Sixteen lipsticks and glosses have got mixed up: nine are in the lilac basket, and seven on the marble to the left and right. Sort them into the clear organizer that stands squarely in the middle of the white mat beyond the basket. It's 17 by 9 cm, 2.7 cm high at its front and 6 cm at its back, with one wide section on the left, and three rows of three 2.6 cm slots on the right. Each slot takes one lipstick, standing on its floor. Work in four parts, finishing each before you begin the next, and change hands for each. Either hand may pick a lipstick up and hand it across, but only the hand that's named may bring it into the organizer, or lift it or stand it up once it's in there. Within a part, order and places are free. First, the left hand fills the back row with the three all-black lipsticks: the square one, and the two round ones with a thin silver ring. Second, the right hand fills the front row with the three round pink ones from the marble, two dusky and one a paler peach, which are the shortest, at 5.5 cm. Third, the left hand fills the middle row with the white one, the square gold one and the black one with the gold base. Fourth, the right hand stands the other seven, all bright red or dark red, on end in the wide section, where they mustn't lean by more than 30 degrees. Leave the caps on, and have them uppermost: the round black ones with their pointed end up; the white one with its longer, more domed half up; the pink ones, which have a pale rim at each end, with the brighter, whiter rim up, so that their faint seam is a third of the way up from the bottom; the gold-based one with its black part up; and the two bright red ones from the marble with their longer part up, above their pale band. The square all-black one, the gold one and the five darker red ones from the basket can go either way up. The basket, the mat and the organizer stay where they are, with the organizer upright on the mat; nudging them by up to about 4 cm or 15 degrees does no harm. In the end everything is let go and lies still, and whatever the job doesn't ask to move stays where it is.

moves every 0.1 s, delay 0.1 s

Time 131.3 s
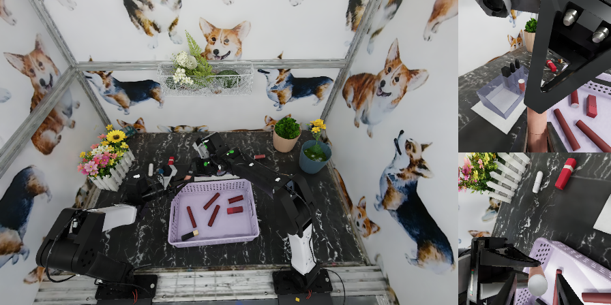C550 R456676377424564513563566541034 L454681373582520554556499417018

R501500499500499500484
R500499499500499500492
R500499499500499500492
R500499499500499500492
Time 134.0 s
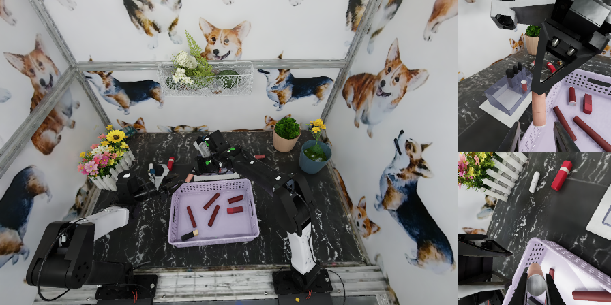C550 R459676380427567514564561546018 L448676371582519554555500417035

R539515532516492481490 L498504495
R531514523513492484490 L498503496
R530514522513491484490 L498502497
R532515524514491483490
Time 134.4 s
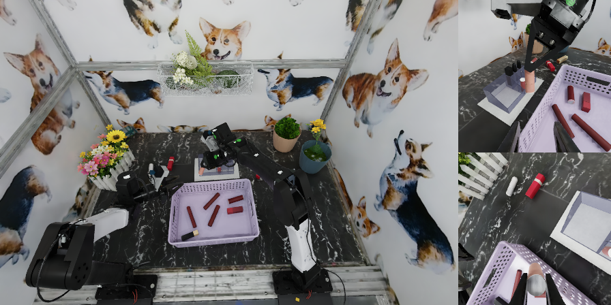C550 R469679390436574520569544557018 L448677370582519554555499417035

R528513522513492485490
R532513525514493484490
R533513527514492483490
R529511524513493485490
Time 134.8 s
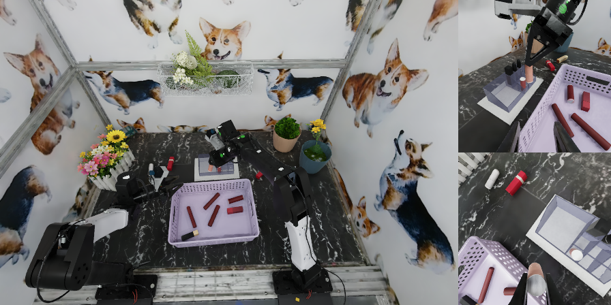C550 R477682397445580525570528566018 L448677369582520554556499417035

R527510524512494486490
R525509520510494487490
R522508518509494488490
R519508516508495490490
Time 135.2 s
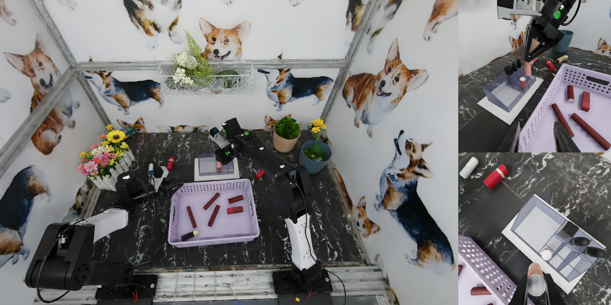C550 R484684403453582531568512572018 L448677369582520554556499417035

R517507513507496491490
R513505510505497493490
R510508508504498495490
R508510507503499496490
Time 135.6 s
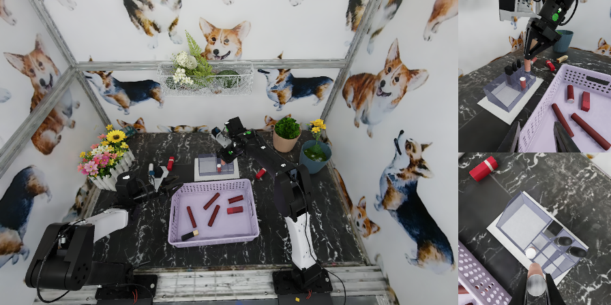C550 R488685406457584534566504575018 L448677369582520554556499417035

R507512507502499496490
R506514506502499497490
R505516504
R505514503
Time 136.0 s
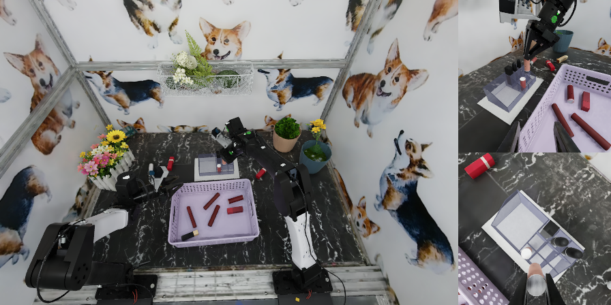C550 R489687407458584535565501576018 L448677369582520554556499417035

R504510504
R504506504
R504506504
R504506504
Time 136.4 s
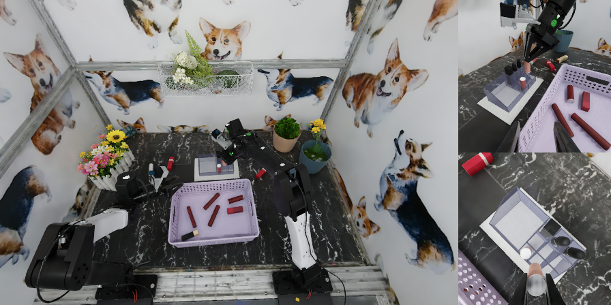C550 R489688407458584535564501577018 L448677369582520554556499417035

R504507503
R504506502
R503506501
R501503501
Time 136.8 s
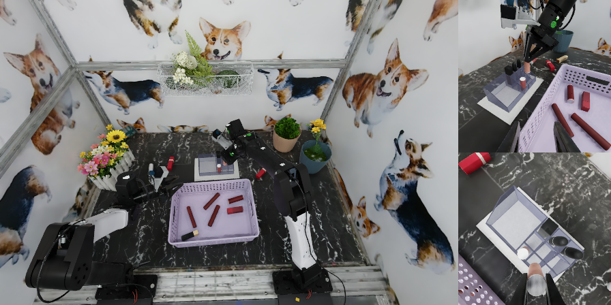C550 R490689408459584536565499576018 L448677369582520554556499417035

hold
hold
hold
hold
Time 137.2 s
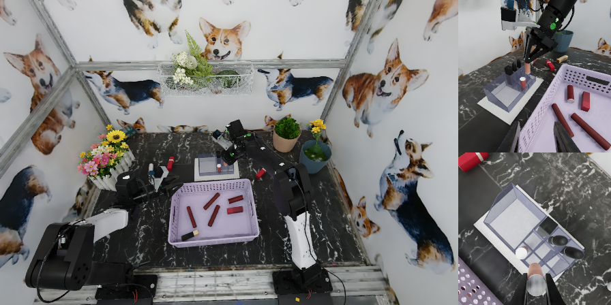C550 R490690408459584535565499576018 L448677369582520554556499417035

R499500500
R498502500500500501490
R498503500
R498505500500500502490
R498507499
R498507499
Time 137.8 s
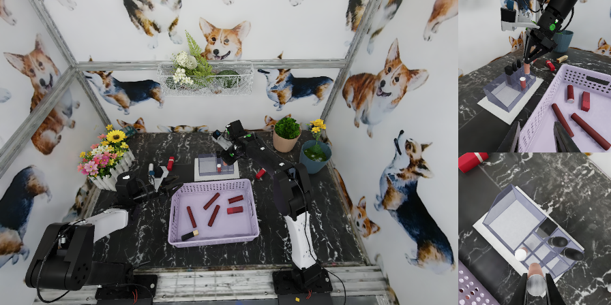C550 R490691409459584536565499576018 L448677369582520554556499417035

R498505499
R498505500
R498505499
R499505499
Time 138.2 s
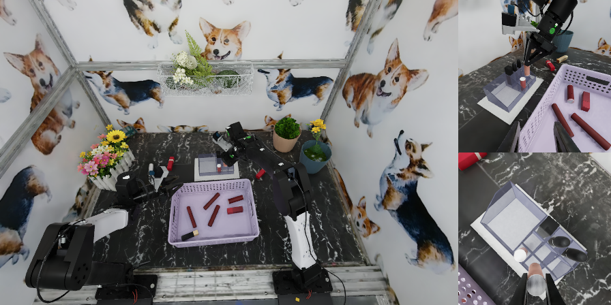C550 R490692409459584536565499576018 L448677369582520554556499417035

R499504499
R499503499
R499502499
R499502499
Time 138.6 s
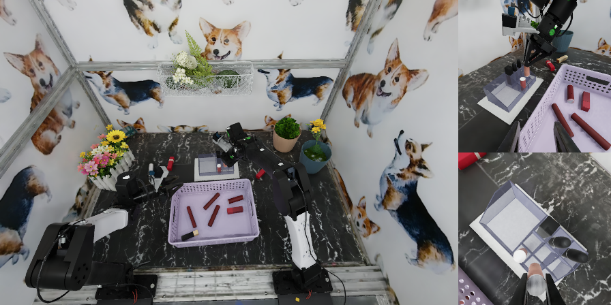C550 R490693409459583537565498576018 L448677369582520554556499417035

R499502498
R499502498
R499502498
R499501498
hold
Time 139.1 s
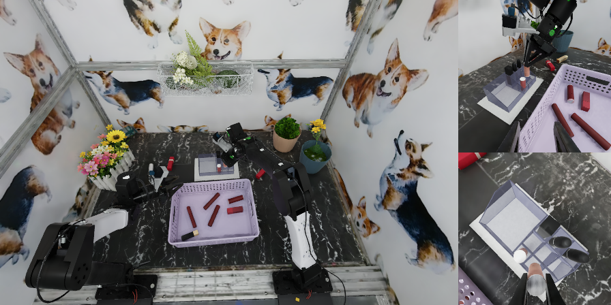C550 R490693409458583536564499576018 L448677369582520554556499417035

hold
hold
hold
hold
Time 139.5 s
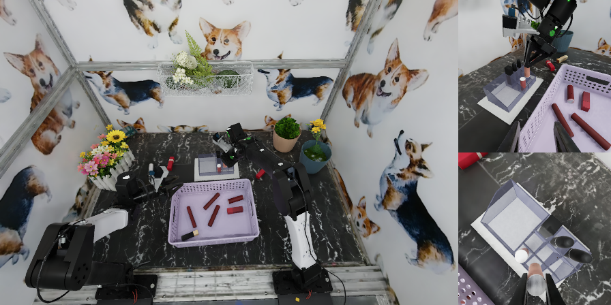C550 R490694408458583536564500577018 L448677369582520554556499417035

R500501500
R500502500
R500504500
R500504500
R499505500
R499505500
